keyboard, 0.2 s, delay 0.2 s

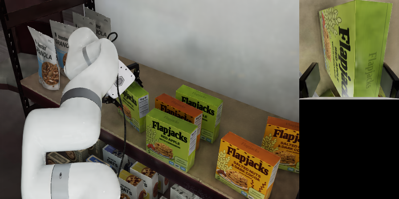R -64 624 944, 44 85 30, 70 -53 48, 89. Camera 744, 0 56 83, 100 0 0

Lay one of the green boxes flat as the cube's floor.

> a11 r2 s4 x2
